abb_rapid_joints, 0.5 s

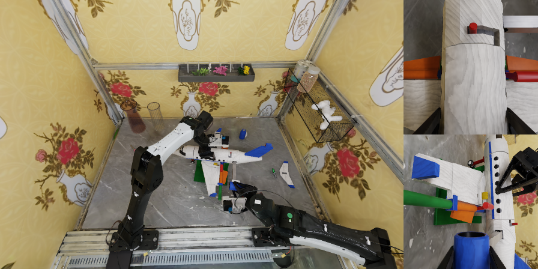R joints 67 27 14 -17 33 -54, 170 -136 147, 79 45 -42, 50 -8 86, 36. L joints -37 128 120 -66 27 58, 347 -52 155, -7 -51 -86, -99 15 -1, 68. Camera -109 17 849, 64 -1 -77, -2 -100 0
T_ROB_R: MoveAbsJ [67.0,26.7,14.0,-17.4,32.8,-53.9], vmax, fine, tool0;
T_ROB_R: g_MoveTo 35.8;
T_ROB_L: MoveAbsJ [-37.1,127.9,119.6,-66.4,27.2,58.0], vmax, fine, tool0;
T_ROB_L: g_MoveTo 68.0;

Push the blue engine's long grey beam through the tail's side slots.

T_ROB_R: MoveAbsJ [64.1,27.4,13.5,-15.7,30.1,-55.3], vmax, fine, tool0;
T_ROB_R: g_MoveTo 22.3;
T_ROB_L: MoveAbsJ [-37.1,128.6,119.0,-67.1,27.2,60.3], vmax, fine, tool0;
T_ROB_L: g_MoveTo 54.2;
